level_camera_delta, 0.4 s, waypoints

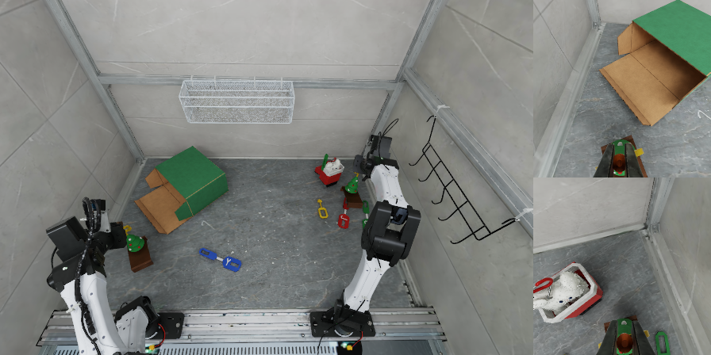R 404 686 656, 15 70 69, 97 4 -25, 11. L -446 657 355, -13 57 81, 99 1 15, 11. Camera 876, 2 76 65, 100 -2 0

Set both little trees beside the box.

R481459453518494493489 L501495501502500500489
